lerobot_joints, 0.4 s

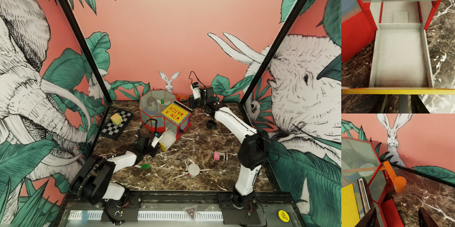R joints 23 109 99 -20 -1 0, 522 -78 256, 79 35 -50, 40 -92 0, 54. L joints -23 81 26 10 11 12, 299 138 49, 56 -46 -68, -65 -76 -2, 30. Camera -122 58 874, 65 0 -76, 1 -100 1
{"right_j1.pos": 22.9, "right_j2.pos": 109.5, "right_j3.pos": 98.7, "right_j4.pos": -19.9, "right_j5.pos": -0.7, "right_j6.pos": -0.2, "right_grip.pos": 59, "left_j1.pos": -23.4, "left_j2.pos": 80.5, "left_j3.pos": 26.5, "left_j4.pos": 10.1, "left_j5.pos": 10.8, "left_j6.pos": 12.1, "left_grip.pos": 33}

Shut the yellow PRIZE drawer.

{"right_j1.pos": 22.9, "right_j2.pos": 109.5, "right_j3.pos": 98.7, "right_j4.pos": -19.9, "right_j5.pos": -0.7, "right_j6.pos": -0.2, "right_grip.pos": 59, "left_j1.pos": -25.8, "left_j2.pos": 102.2, "left_j3.pos": 25.7, "left_j4.pos": 53.5, "left_j5.pos": 11.3, "left_j6.pos": 5.9, "left_grip.pos": 32}
